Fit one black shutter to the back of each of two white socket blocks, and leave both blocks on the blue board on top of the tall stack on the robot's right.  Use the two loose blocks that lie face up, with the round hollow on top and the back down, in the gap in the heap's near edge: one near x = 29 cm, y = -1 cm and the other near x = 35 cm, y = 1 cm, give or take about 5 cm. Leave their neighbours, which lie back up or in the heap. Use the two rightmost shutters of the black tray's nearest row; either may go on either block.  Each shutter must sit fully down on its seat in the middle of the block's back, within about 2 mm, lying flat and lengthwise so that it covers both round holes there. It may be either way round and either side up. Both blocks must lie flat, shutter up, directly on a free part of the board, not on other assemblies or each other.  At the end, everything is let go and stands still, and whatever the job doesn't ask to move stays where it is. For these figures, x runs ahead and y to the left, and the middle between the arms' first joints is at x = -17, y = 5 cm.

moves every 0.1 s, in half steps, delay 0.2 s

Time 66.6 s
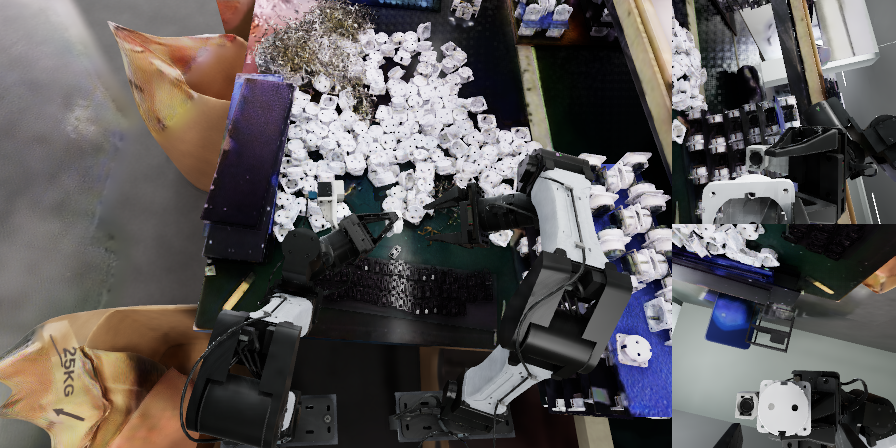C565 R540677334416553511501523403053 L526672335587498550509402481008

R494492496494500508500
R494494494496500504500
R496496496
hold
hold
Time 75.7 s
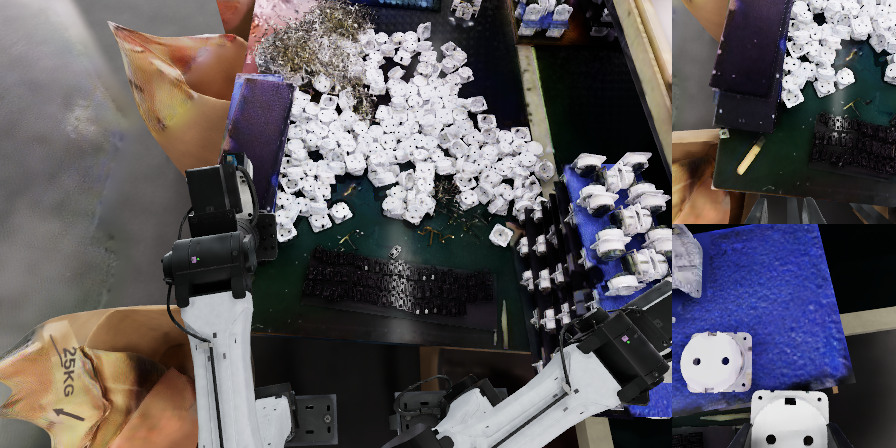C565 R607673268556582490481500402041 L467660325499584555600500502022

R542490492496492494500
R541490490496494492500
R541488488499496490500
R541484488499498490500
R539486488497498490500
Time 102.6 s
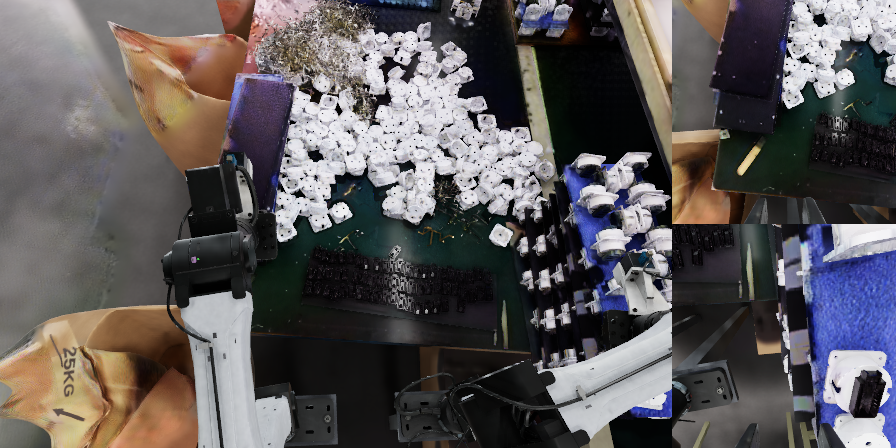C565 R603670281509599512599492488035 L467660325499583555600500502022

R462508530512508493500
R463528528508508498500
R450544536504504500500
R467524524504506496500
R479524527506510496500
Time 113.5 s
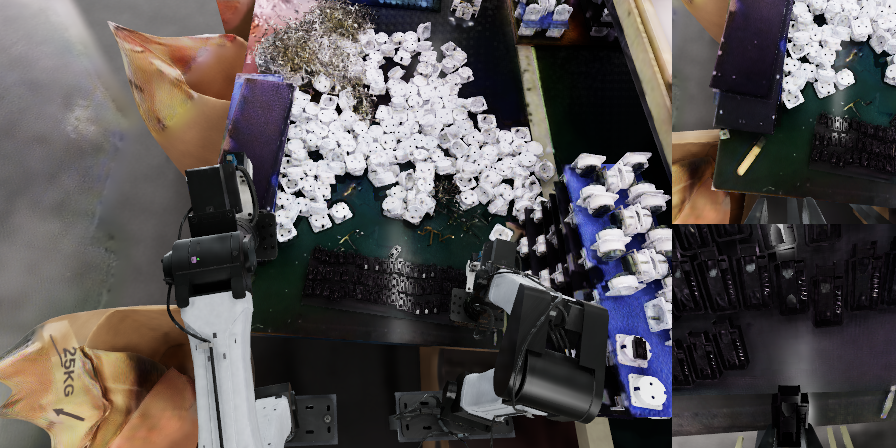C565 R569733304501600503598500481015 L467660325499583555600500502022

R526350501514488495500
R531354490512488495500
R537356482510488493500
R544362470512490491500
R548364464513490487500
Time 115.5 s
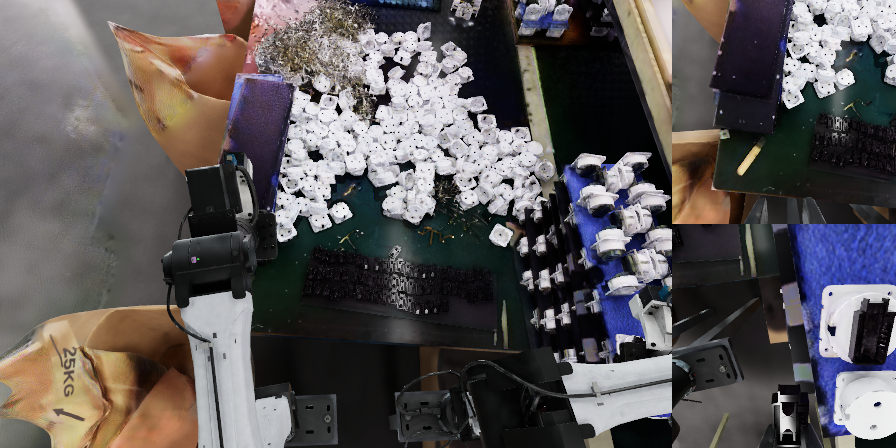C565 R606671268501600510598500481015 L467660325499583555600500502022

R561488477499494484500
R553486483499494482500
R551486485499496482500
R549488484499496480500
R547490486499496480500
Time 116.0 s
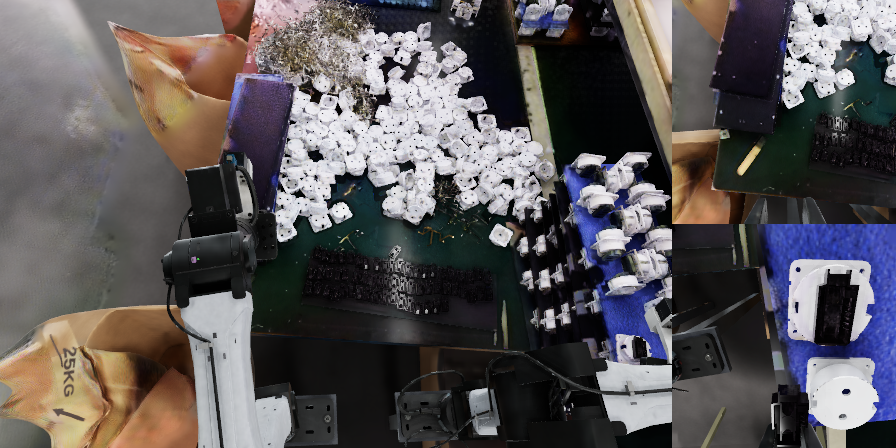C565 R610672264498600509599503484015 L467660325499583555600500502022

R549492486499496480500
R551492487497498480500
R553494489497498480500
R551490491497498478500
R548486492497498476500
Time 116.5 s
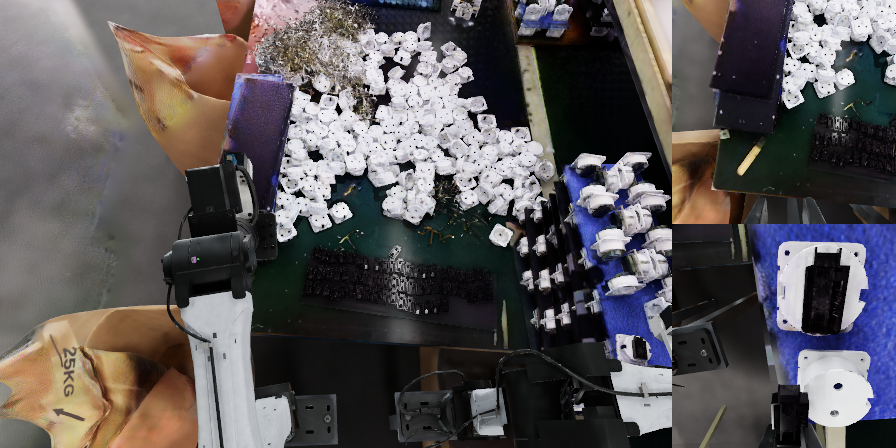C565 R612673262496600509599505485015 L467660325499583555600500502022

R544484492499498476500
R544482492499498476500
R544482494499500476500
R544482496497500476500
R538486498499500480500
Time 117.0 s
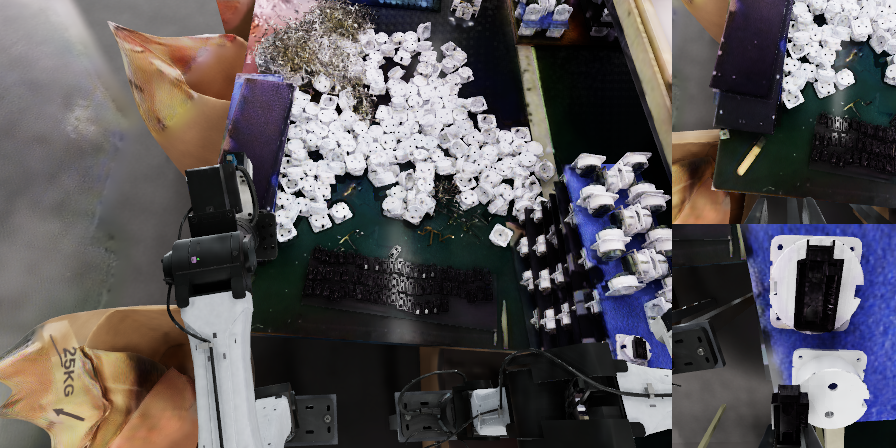C565 R613674261497600509599505485015 L467660325499583555600500502022

R528490497499500484500
R516494499499500490500
R508496498498500494500
R502496498
R498496500
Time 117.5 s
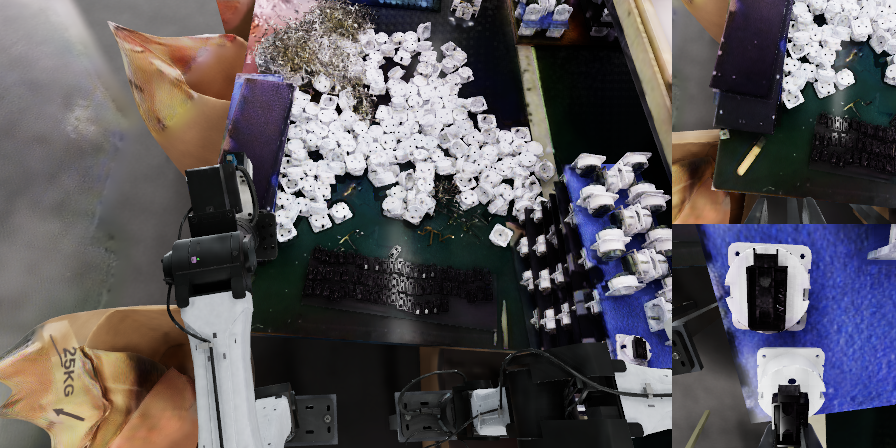C565 R618672261505599509599497485015 L467660325499583555600500502022

R496496500
R496498500
hold
hold
hold
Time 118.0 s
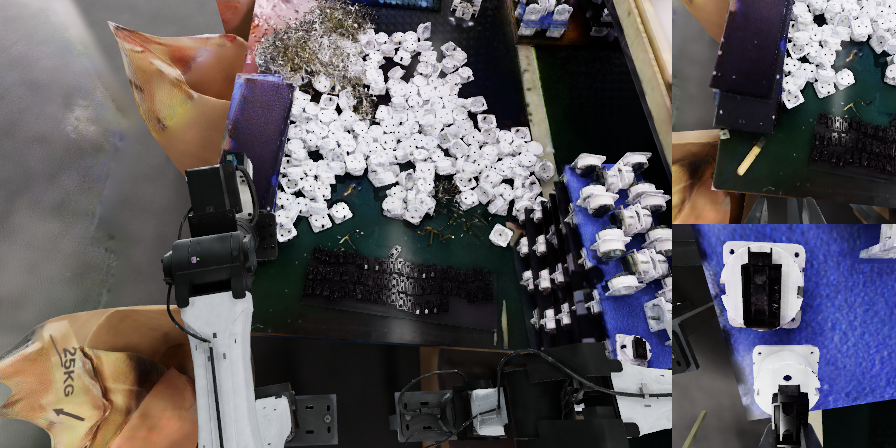C565 R619672261507599508599494485015 L467660325499583555600500502022

R496504500
R496506500500500504500
R496510500
R496512500500500506500
R496516500502500508500
R496520500501500510500
R496524500501500512500
R496528500501500514500
R496528500501500514500
R494528500501500514500
R492524500501500512500
R492522500501500512500
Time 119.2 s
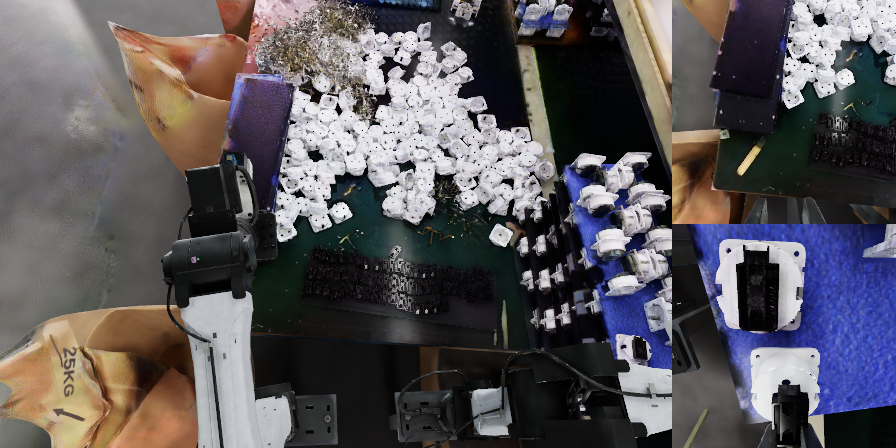C565 R619673261505600508599496485015 L467660325499583555600500502022

R492520500501500510500
R494520500501500510500
R492520502501500510500
R492520502501500510500
R494516502502500508500
R496508500
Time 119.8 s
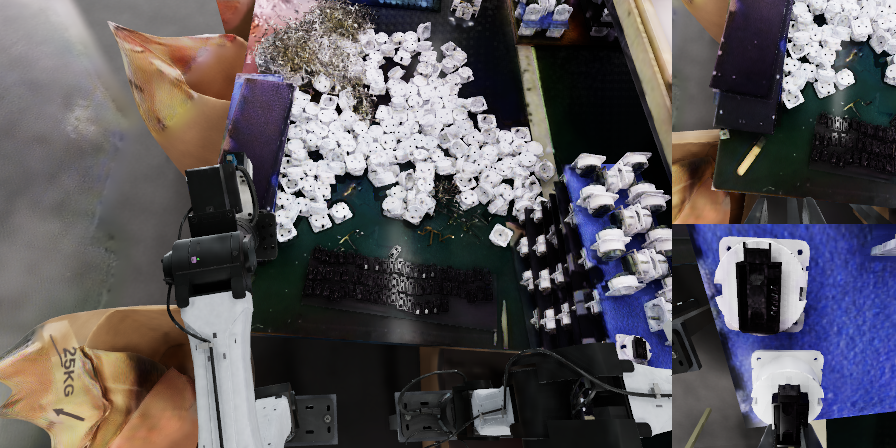C565 R619675261502600508599499486015 L467660325499583555600500502022

hold
hold
hold
hold
R498502502500500502521
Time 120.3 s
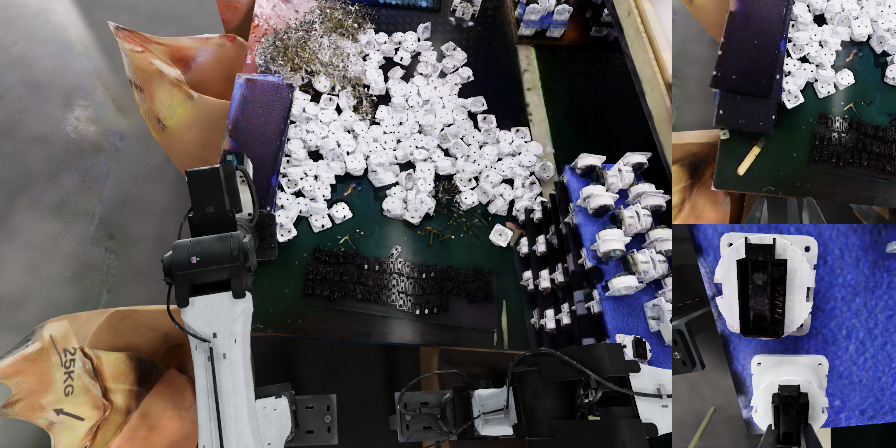C565 R618676261500600509599501486015 L467660325499583555600500502022

R498502502500500502521
R500500502500500502513
hold
hold
hold
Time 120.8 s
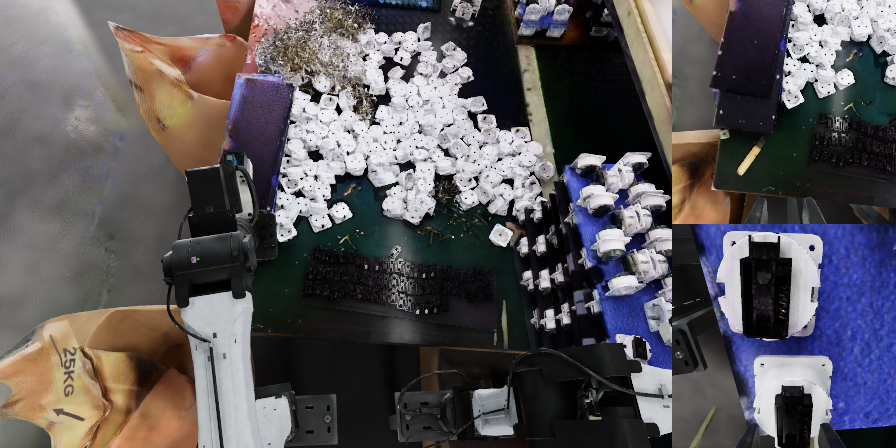C565 R618676261499600509599502486034 L467660325499583555600500502022

R502492500
R502486500
R502478500
R502470500
R498462500502506494500
R492460500506510494500
R480462499514520491500
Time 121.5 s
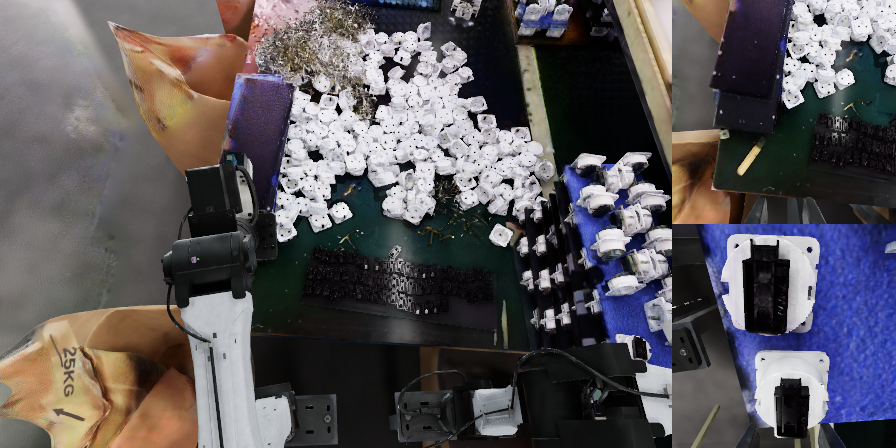C565 R618674261498600509599503486034 L467660325499583555600500502022

R472462499521530487500
R462460500527536481505
R458464504531538482505
R460466506533540482500
R466468508533540482500
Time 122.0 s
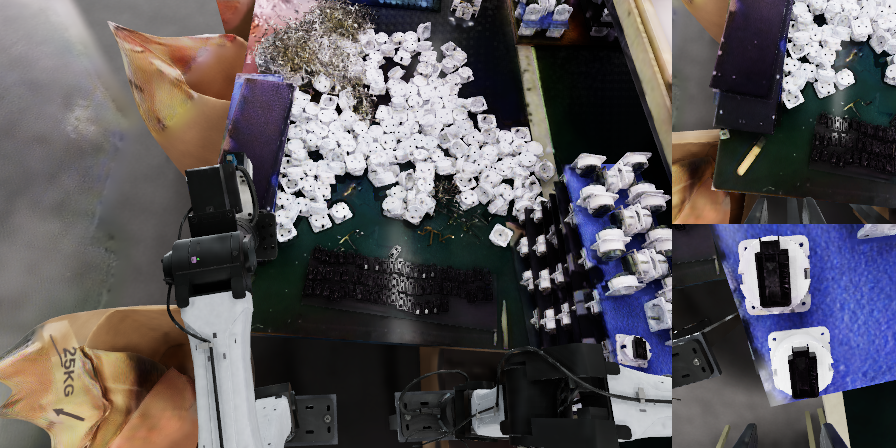C565 R615669259504599516597500474037 L467660325499583555600500502022

R467468510535540482500
R467468510535540480500
R469468510535538480505
R471468511533536480505
R479472513529528483500
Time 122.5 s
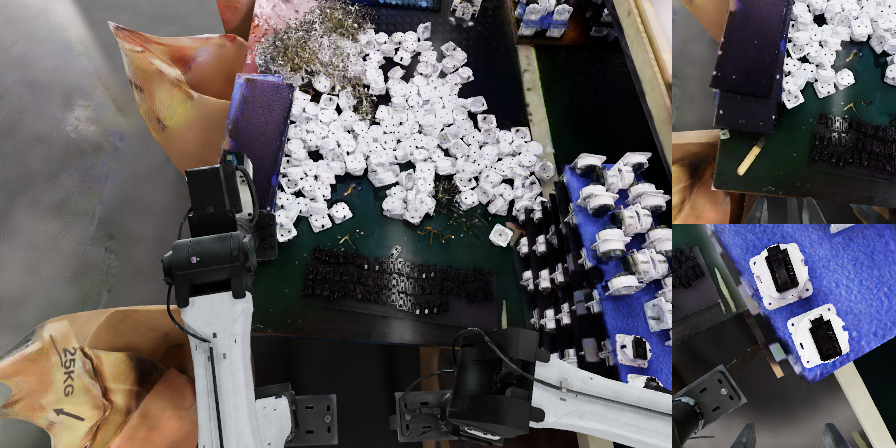C565 R606664257522593531584498446040 L467660325499583555600500502022

R483476513525522487500
R491484516518512491500
R491490516512506495500
R491492516510502499500
R493494514506502498500
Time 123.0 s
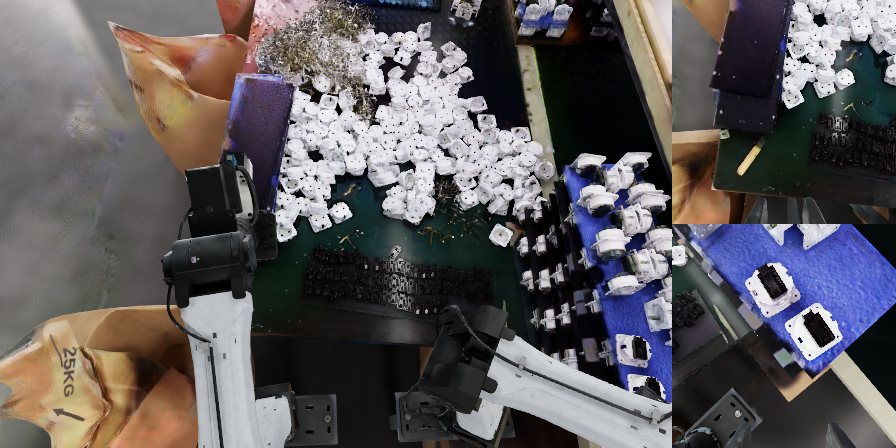C565 R603660257535586537574499433043 L467660325499583555600500502022

R491494512506502498500
R491494512506502498500
R492494510
R494498508
R494500506
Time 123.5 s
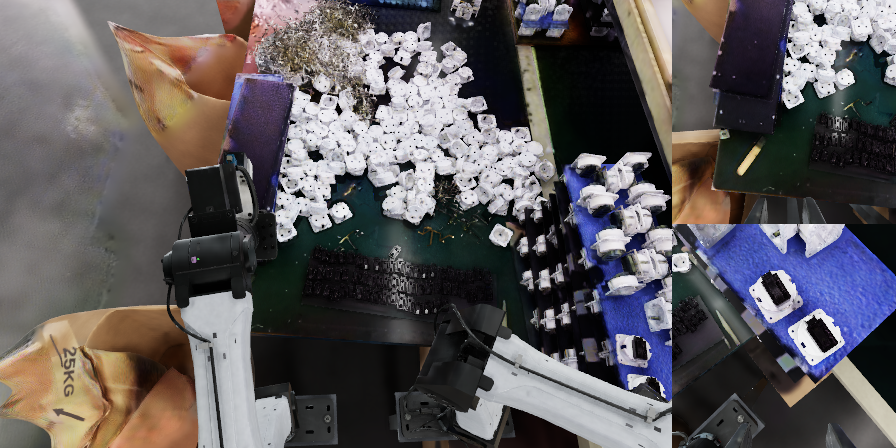C565 R602660258537584539574499433043 L467660325499583555600500502022

R494502504
R494502504
R494502504
R494502502
R494500502
R496500502
R496500502
R496500502
R496500502
R494500502
R494500502
R494500502
R494500502
R496500504
R494500504
R494500504
R494500504
R494500504
R494500504
R494500504
R494500502
R494500502
R494502504
R494502504
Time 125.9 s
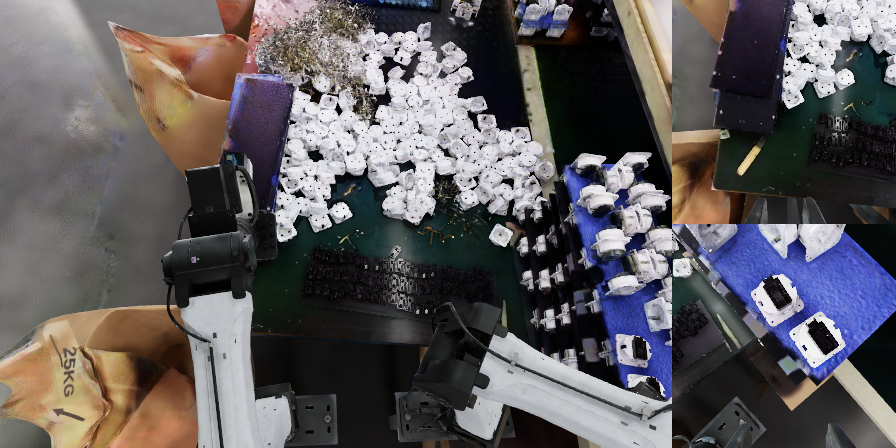C565 R602659258538584540573499432043 L467660325499583555600500502022

R494502504
R494502502
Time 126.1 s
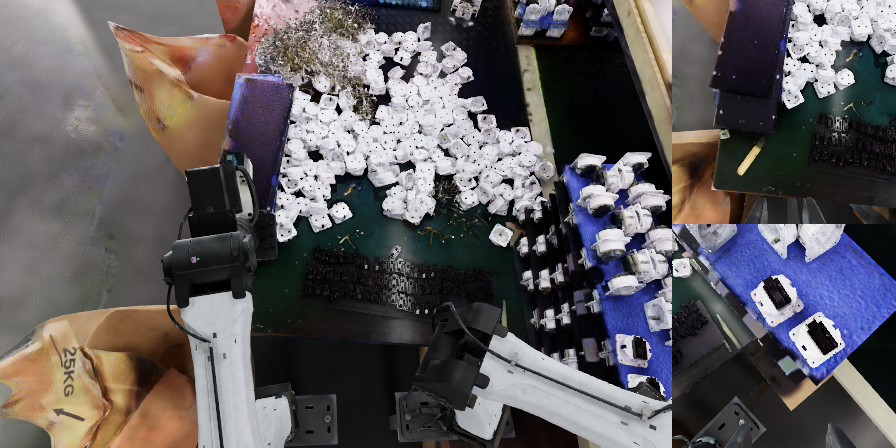C565 R602659258538584540573499432043 L467660325499583555600500502022

done
